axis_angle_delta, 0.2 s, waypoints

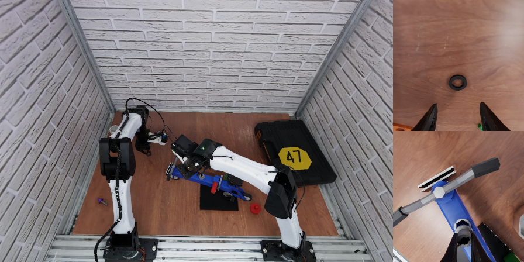R 275 96 144, 26 24 -93, 68 -73 0, 16. L 438 315 55, -1 0 -100, -100 -9 1, 50. Camera -115 66 891, 63 -1 -78, 1 -100 2

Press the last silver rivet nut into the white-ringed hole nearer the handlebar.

right position: 0.2 0.3 -0.6; rotation: 0.12 -0.99 0.10 0.4; gripper: 0.0
left position: 0.0 0.0 -0.1; rotation: 0.19 -0.73 0.65 0.6; gripper: 5.0
